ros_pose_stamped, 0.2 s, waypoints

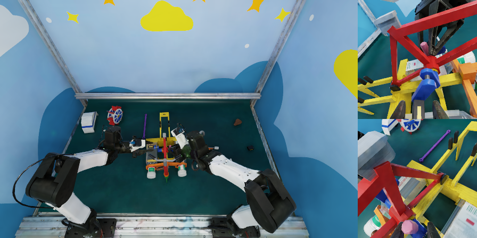R 312 -35 130, 46 70 -55, 68 -67 -29, 26. L 324 71 129, 18 -95 -26, -93 -8 -35, 31. Camera -99 -61 871, 63 -1 -78, -1 -100 0
right_pose: {position: {x: 0.3116, y: -0.0351, z: 0.1305}, orientation: {x: -0.835, y: -0.275, z: -0.373, w: 0.296}}
right_gripper: {position: 0.0256}
left_pose: {position: {x: 0.3241, y: 0.0706, z: 0.1286}, orientation: {x: 0.508, y: -0.611, z: 0.531, w: 0.295}}
left_gripper: {position: 0.0310}

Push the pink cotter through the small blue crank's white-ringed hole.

right_pose: {position: {x: 0.3029, y: -0.0447, z: 0.1456}, orientation: {x: -0.826, y: -0.282, z: -0.382, w: 0.304}}
right_gripper: {position: 0.0259}
left_pose: {position: {x: 0.3090, y: 0.0925, z: 0.1311}, orientation: {x: 0.507, y: -0.613, z: 0.517, w: 0.316}}
